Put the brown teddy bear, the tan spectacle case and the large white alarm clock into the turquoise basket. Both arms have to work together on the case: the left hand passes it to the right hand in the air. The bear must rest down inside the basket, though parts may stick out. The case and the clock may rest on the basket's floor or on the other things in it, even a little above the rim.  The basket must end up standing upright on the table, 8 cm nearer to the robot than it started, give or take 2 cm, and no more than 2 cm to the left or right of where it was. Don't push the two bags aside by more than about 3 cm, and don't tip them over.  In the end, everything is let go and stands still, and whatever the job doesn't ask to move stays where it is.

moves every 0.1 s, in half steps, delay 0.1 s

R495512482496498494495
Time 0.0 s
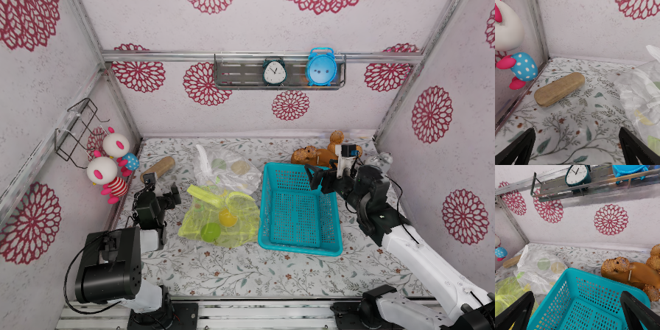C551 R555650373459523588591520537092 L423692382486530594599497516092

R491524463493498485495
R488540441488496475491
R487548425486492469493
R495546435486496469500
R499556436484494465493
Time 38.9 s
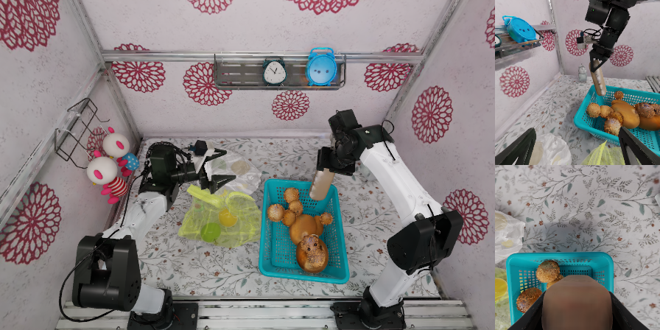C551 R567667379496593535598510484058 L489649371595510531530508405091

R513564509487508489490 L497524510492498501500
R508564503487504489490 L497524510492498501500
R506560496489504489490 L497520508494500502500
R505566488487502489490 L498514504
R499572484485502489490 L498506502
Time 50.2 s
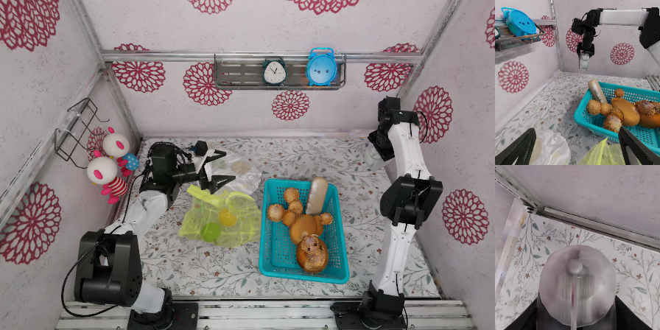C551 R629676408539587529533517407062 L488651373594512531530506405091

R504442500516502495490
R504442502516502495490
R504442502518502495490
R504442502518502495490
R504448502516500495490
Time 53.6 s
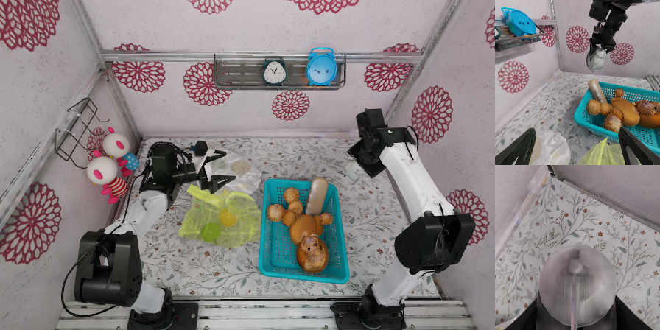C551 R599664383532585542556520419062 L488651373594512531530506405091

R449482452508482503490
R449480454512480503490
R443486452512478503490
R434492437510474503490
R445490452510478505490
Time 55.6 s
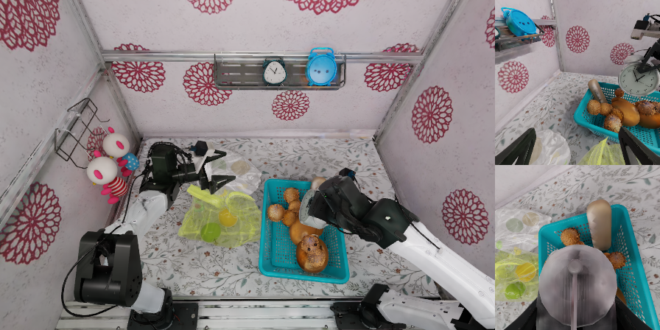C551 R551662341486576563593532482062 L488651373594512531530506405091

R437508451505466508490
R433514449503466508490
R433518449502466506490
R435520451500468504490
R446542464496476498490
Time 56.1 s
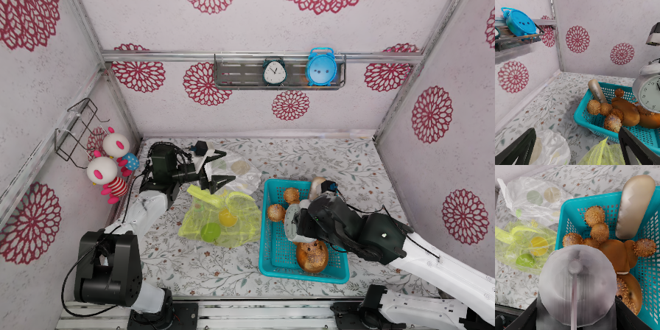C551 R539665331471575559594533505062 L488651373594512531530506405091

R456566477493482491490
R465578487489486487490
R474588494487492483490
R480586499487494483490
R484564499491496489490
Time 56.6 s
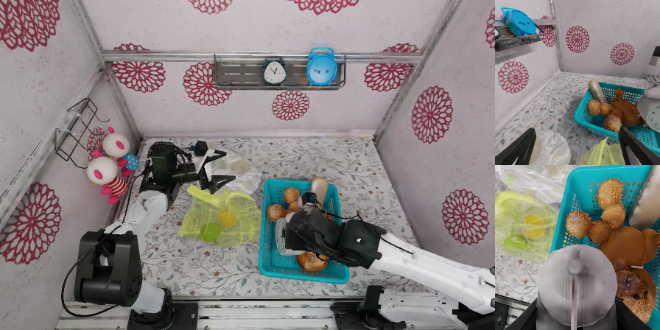C551 R534676328475581552597523510062 L488651373594512531530506405091

R488562497491496487490
R490562497489496487490
R492552497491496491490
R496556496491498489490
R498552494491498489490
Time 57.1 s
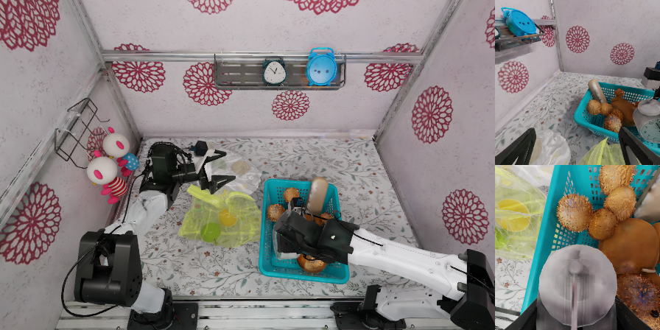C551 R532687329483586547599514509062 L488651373594512531530506405091

R498554496491498489490
R502546494491498489490
R505540492493498491490
R505536490492498493490
R505536492493498491490
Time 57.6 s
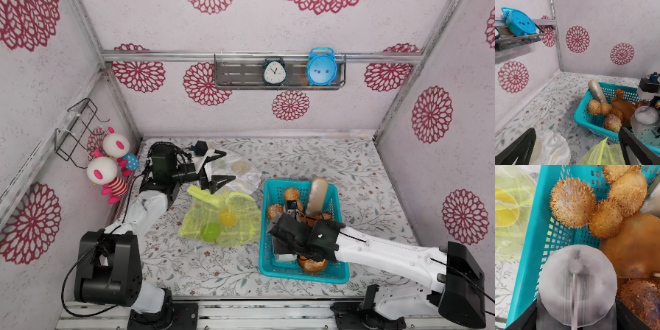C551 R531693330487588545599509509062 L488651373594512531530506405091

R507538490491498491490
R509536491491498491490
R509532491492498493490
R509532489492498493490
R509530489492500493490
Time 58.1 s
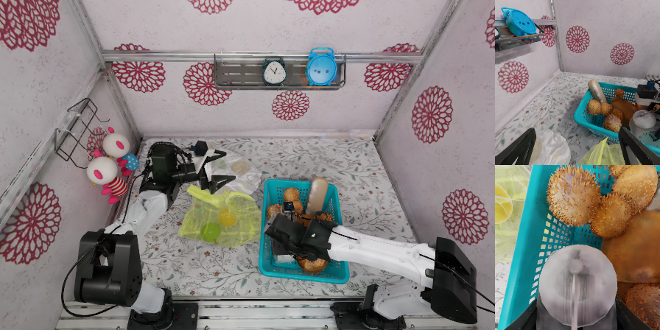C551 R530696331490589544599506510062 L488651373594512531530506405091

R511528487492500493490
R513522487492500493490
R513518487494500496490
R513518489494500496490
R513518489494500496490
R513516489494500496490
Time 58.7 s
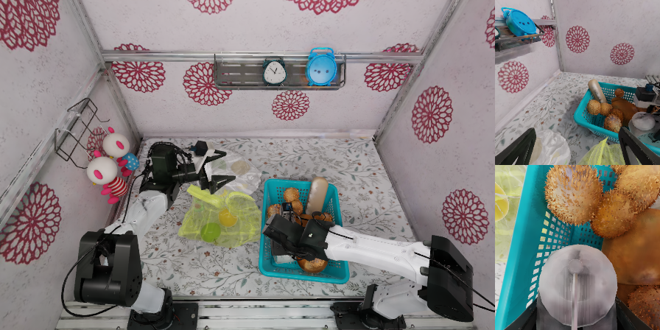C551 R530698330492590543599505510062 L488651373594512531530506405091

R509512491
R507506492
R504504496
R504504496
R504502498
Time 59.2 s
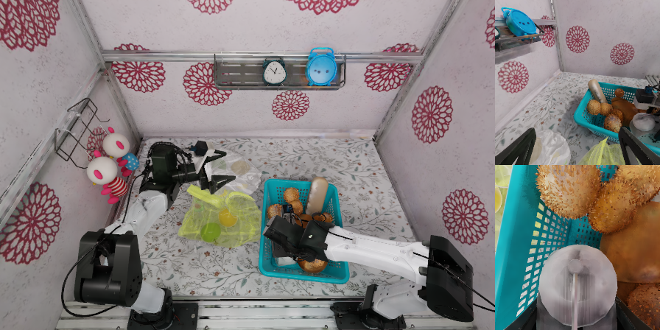C551 R531699330492591541599504510062 L488651373594512531530506405091

hold
hold
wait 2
R500502500
R500506500
R500506500
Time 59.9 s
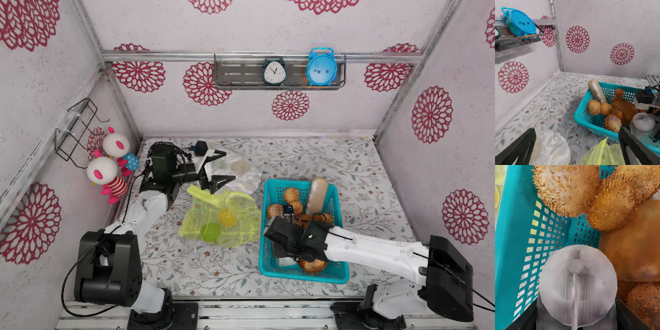C551 R532700329493591540599503510062 L488651373594512531530506405091

hold
R494498504502500502516
R494498504502500502516
R494484504504500506515
R498472500503500508500
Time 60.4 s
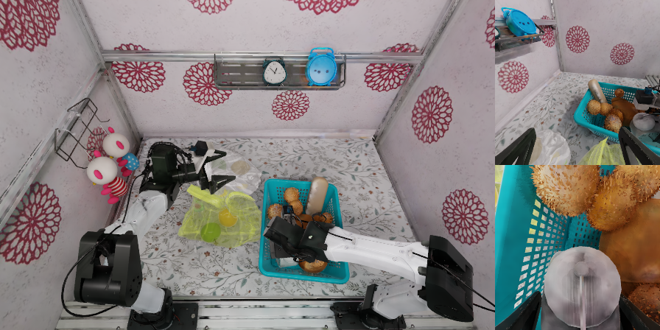C551 R531700329492591541599504510077 L488651373594512531530506405091

R500444500507500515500
R500416500511500521500
R506384498514500527500
R512366499514500531500
R538366499514498531508
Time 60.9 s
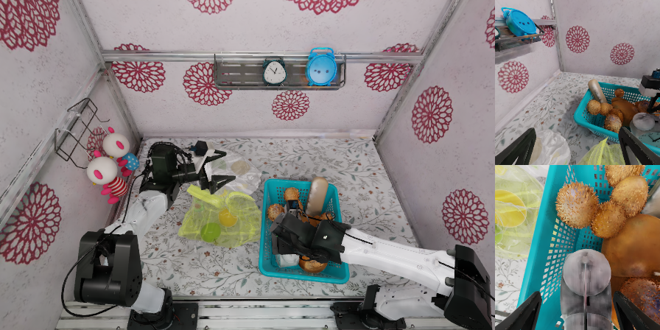C551 R530685330479585548598518511077 L488651373594512531530506405091

R562376496512498531508
R571398491510496525509
R565414487509494519505
R545438487507490513505
R531454488503490508500
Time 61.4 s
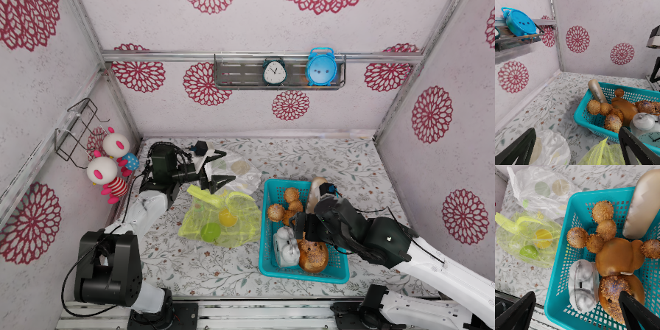C551 R543663331465573558593536510090 L488651373594512531530506405091

R515476489502490504500
R503484488500490502500
R497490490500492500500
R497490492500494500500
R496490494
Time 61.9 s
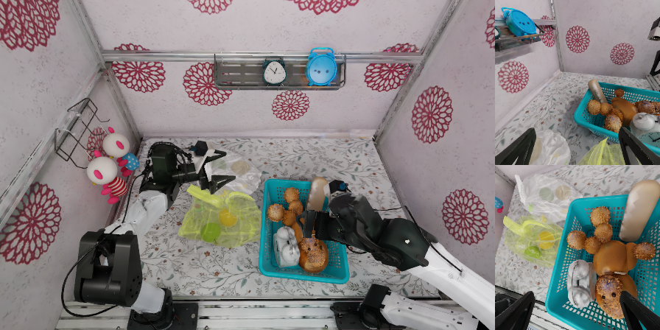C551 R545661331463573558592537512091 L488651373594512531530506405091

R498488496
R498490496
R498494496
R498498496
hold
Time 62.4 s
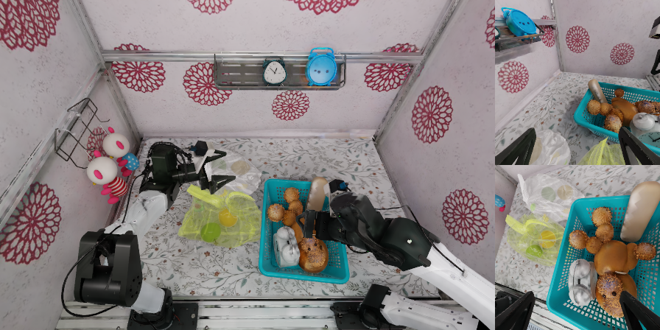C551 R545660330462573557592537513091 L488651373594512531530506405091

hold
hold
hold
hold
hold
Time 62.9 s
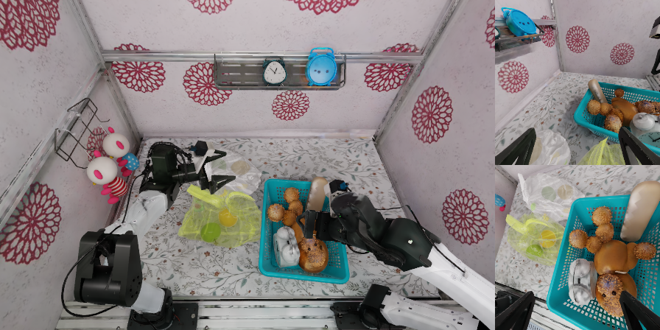C551 R545660330462573557592538514091 L488651373594512531530506405091

hold
hold
hold
hold
hold
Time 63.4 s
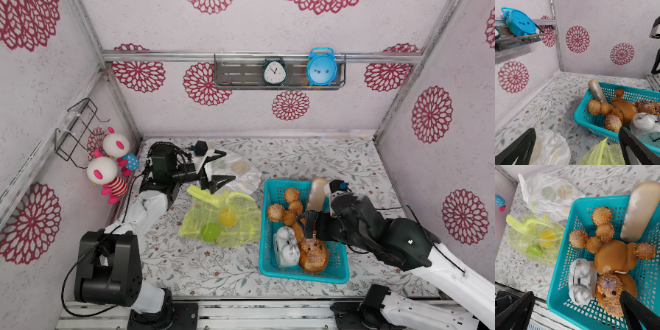C551 R545660330462573557592538514091 L488651373594512531530506405091

hold
hold
hold
hold
hold
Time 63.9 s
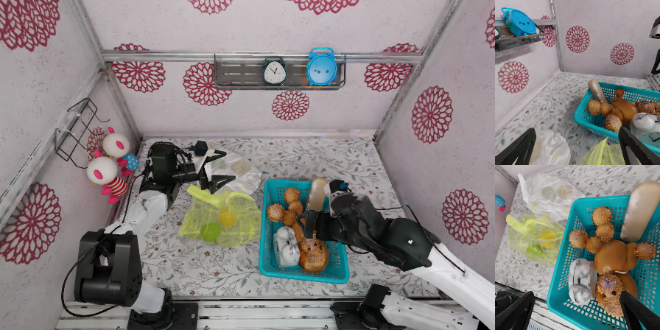C551 R545660330462573557592538514091 L488651373594512531530506405091

done
